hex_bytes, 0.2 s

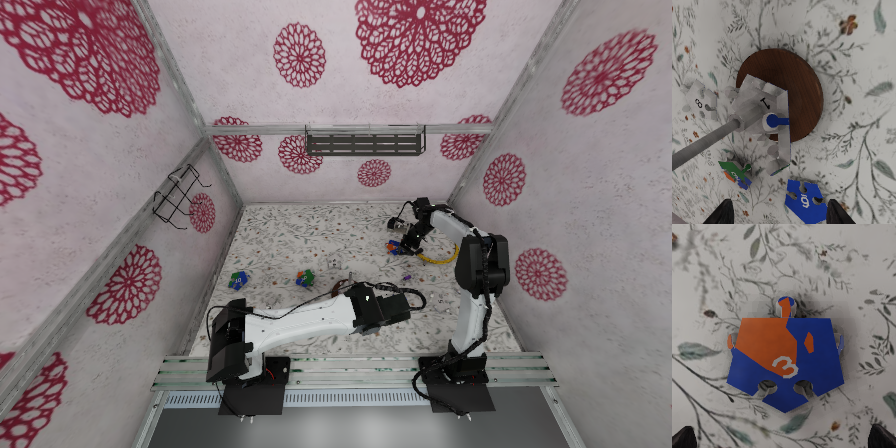R 291 741 496, -24 96 11, 47 2 88, 93. L 54 639 207, -4 89 45, 10 46 -88, 51. Camera 799, 0 77 64, 100 0 0

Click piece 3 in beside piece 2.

8057FA8518028197FC005800800800800800800735
